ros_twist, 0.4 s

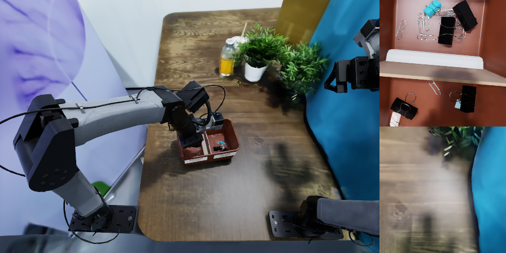R 277 -356 323, 49 0 -87, 0 -100 0, 89. L 240 17 97, 7 -30 -95, -96 -28 2, 34. Camera -73 4 667, 55 5 -84, 3 -100 -4

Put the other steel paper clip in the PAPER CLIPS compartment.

right_twist: {linear: {x: 0.000, y: 0.000, z: 0.000}, angular: {x: 0.00, y: 0.00, z: 0.00}}
right_gripper: {position: 0.091}
left_twist: {linear: {x: 0.001, y: -0.005, z: -0.111}, angular: {x: 0.16, y: 0.07, z: 0.00}}
left_gripper: {position: 0.029}
